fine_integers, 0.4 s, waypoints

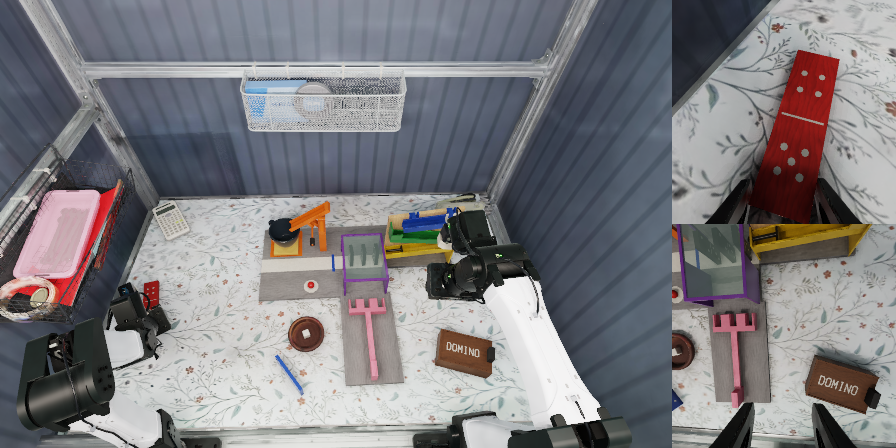R 268 -264 238, 36 10 -93, -2 -99 -11, 39. L 314 449 14, 59 36 -72, 51 -86 -1, 43. Camera -113 -45 925, 63 0 -78, -2 -100 -1
26750,-26364,23820,-29813,585,-5525,3915,31441,44932,1397,-26433,-7242,-10533,4270

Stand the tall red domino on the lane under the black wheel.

28933,-20444,25792,-27940,1598,-5645,4468,32590,43929,5590,-26491,-7196,-10563,36
